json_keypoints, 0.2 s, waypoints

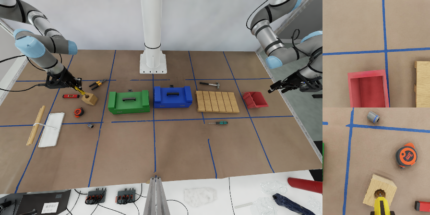R 411 -502 182, -1 0 -100, 7 -100 0, 25. L 510 807 241, 3 4 -100, -6 -100 -4, 88. Camera 856 -3 807, -42 7 -91, 6 100 5
{"right": {"points": [412.6, -501.8, 302.5, 409.7, -479.8, 182.4, 413.0, -524.4, 182.5]}, "left": {"points": [505.6, 802.8, 360.9, 506.5, 753.8, 238.8, 512.8, 861.1, 243.2]}}

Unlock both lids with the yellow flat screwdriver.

{"right": {"points": [412.6, -501.8, 296.2, 410.6, -491.9, 176.2, 412.1, -512.2, 176.3]}}
